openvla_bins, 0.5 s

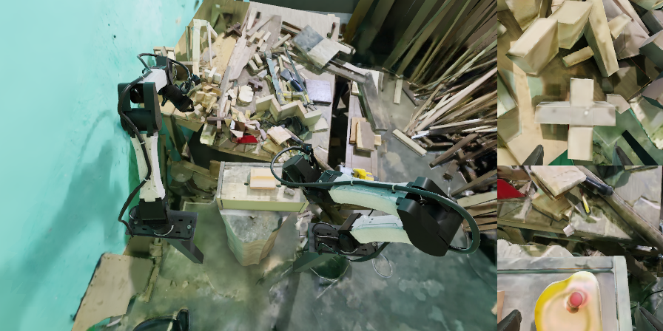R 171 26 936, -4 -21 98, 100 6 5, 86. L -256 -254 1123, 31 20 93, 64 68 -36, 50. Camera 1020, 2 -46 -89

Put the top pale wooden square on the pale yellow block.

129 73 138 104 109 97 255 128 128 128 128 128 128 138
